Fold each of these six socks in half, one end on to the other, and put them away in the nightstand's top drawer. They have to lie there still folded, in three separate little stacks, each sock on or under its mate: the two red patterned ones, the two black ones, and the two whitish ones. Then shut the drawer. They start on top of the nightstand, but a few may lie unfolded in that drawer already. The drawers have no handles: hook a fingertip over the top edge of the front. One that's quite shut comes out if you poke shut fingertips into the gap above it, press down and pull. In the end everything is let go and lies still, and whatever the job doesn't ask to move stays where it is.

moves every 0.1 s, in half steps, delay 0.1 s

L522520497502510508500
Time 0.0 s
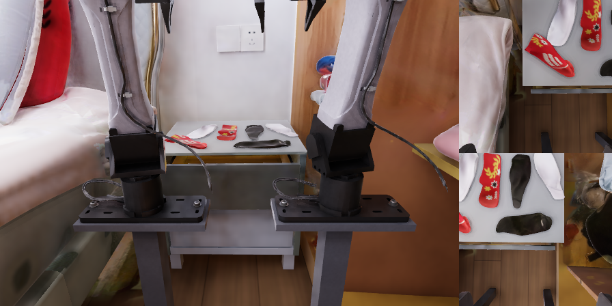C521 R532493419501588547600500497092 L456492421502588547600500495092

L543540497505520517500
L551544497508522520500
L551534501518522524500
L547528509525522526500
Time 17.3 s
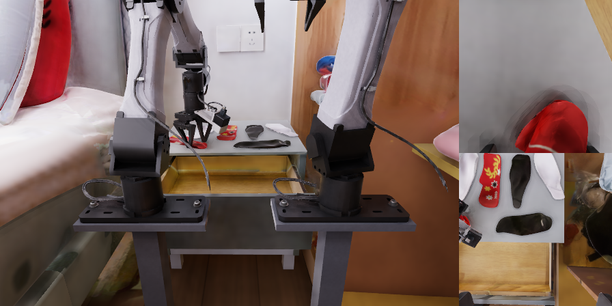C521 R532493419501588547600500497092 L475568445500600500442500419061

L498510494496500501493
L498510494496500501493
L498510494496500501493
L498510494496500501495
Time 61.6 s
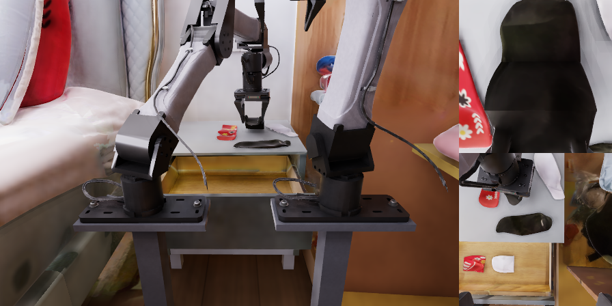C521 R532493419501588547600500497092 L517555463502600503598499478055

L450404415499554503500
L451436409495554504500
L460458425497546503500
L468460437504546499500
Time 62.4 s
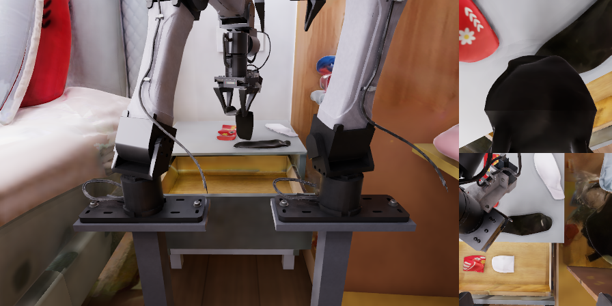C521 R532493419501588547600500497092 L504544437498600494580498439055

L474464451512540492500
L474464451512542492500
L474468449512544492500
L477472453510540493500
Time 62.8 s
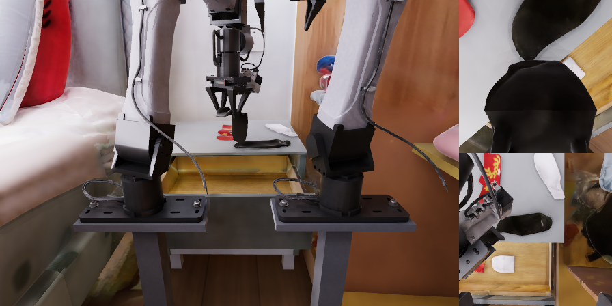C521 R532493419501588547600500497092 L498544427498600495567498426055

L478482450510542493500
L481496447510546493500
L485500452510540493500
L497514463510542493500
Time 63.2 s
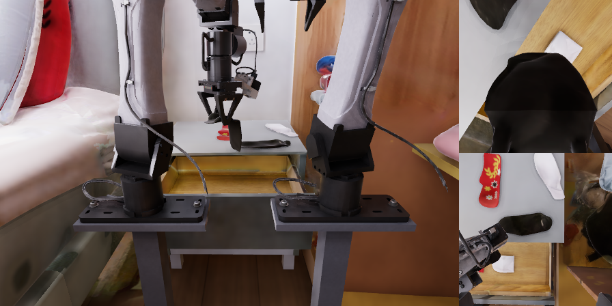C521 R532493419501588547600500497092 L493546416497600494552496415055

L507530475512546492500
L511530480510542493500
L522540489510544493500
L532544501514546491500
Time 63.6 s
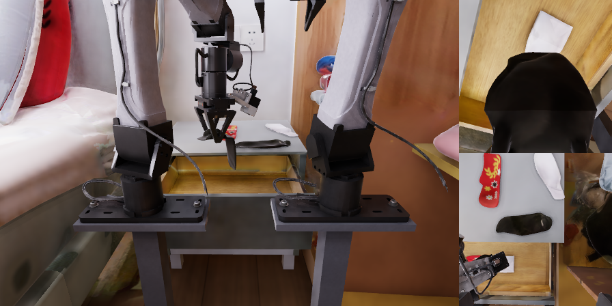C521 R532493419501588547600500497092 L491554409497600493537494407055

L531538505514542491500
L531546507512544492500
L533548513510542493500
L532554509507542496500
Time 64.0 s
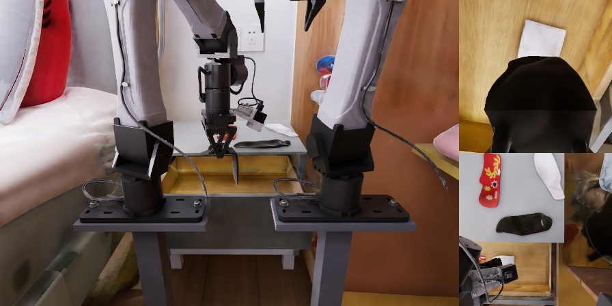C521 R532493419501588547600500497092 L493562407498600496519496402055

L526536509507532496500
L524526511509524495500
L523520512509518495500
L521522508505516496500
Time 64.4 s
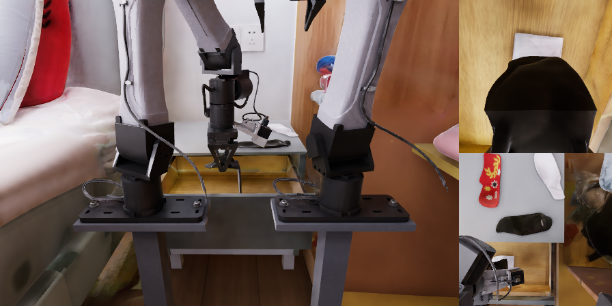C521 R532493419501588547600500497092 L495570406498600497506497400055

L518522505503514497500
L516516505503512497500
L516512503503512497500
L516512503503512497500
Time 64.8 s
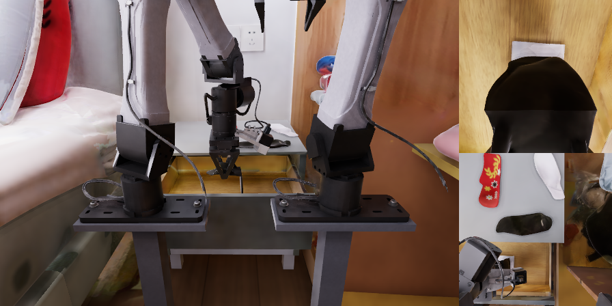C521 R532493419501588547600500497092 L496574406498600497502497400055

L515512502503512497500
L515512502504512499500
L515506502502510499500
L514500504502508499500
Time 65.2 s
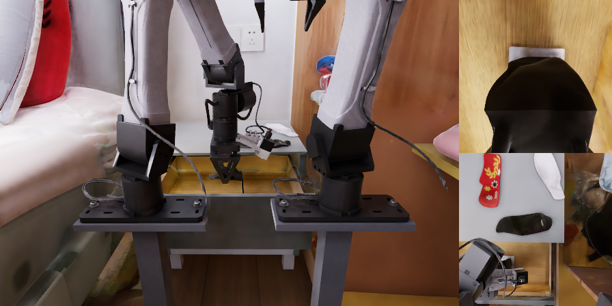C521 R532493419501588547600500497092 L497577406498600498500497400055

L510496505502506499500
L510494505504506499500
L510494505504506499500
L508494506502506499500
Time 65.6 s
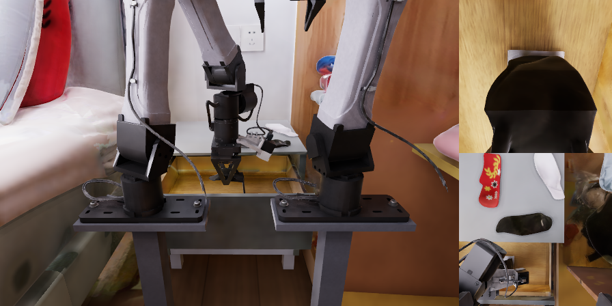C521 R532493419501588547600500497092 L498578406498600498499498400055

L508494504
L506494505
L504494505
L504494505
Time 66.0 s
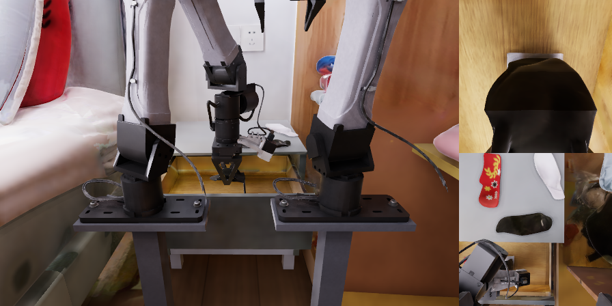C521 R532493419501588547600500497092 L498578406499600498497498400055

L502494506
L502494506
L501496502
hold
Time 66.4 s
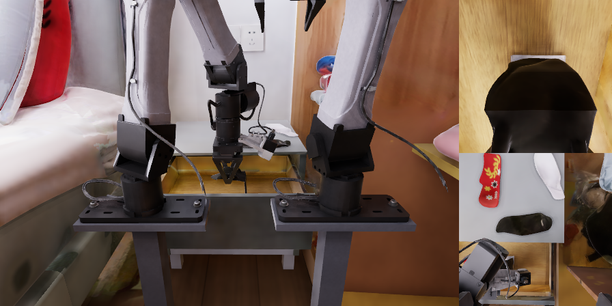C521 R532493419501588547600500497092 L499577406499600499496499400055

L497498497
L497500497
L497500497
hold
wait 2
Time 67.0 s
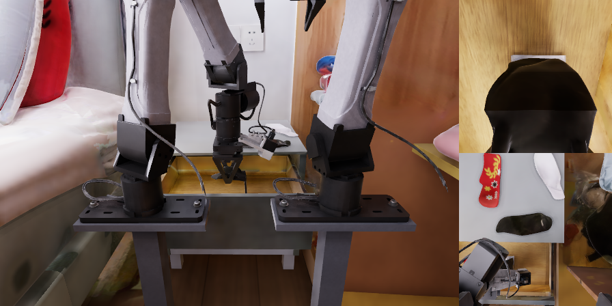C521 R532493419501588547600500497092 L499577406499600498496498400055

hold
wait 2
L527510500
L556522499
L558524499
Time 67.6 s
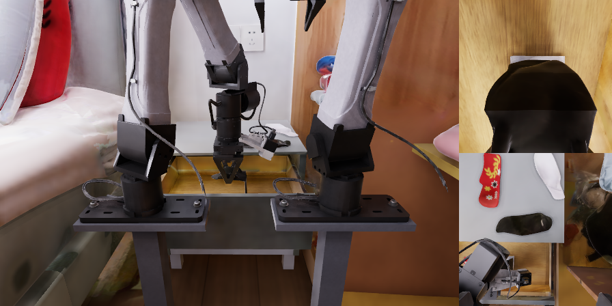C521 R532493419501588547600500497092 L501577406499600498495498400055

L563534499
L567538506503492497500
L566534511506492494500
L568540510506492494500
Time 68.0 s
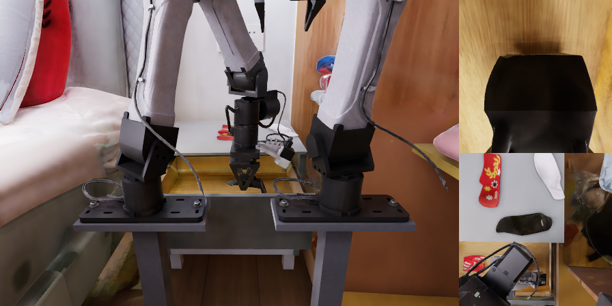C521 R532493419501588547600500497092 L510582404496600496493495400055

L564538511506492494500
L563538514506492494500
L554536512506494494500
L545532511506494494500
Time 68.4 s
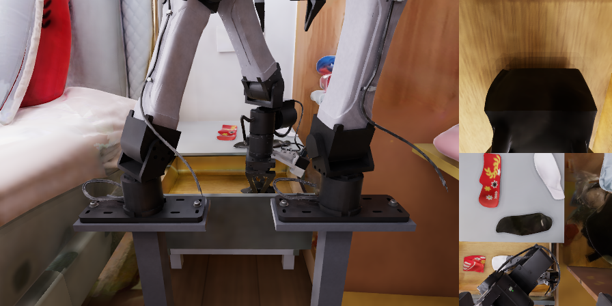C521 R532493419501588547600500497092 L518587404496600496493496400055

L539528511506494494500
L535526510505494494500
L526522509505494494500
L519524507503494495500
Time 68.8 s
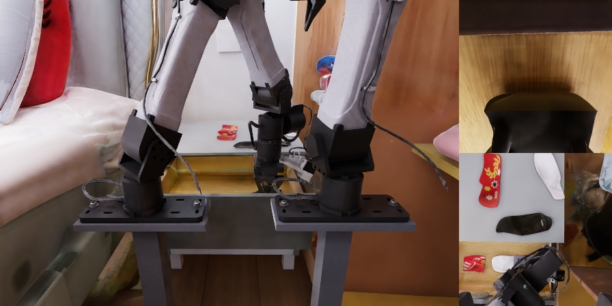C521 R532493419501588547600500497092 L522590405497600497494497400055

L519524507505496494500
L519526507505496494500
L521526508505496494500
L521524508505496494500
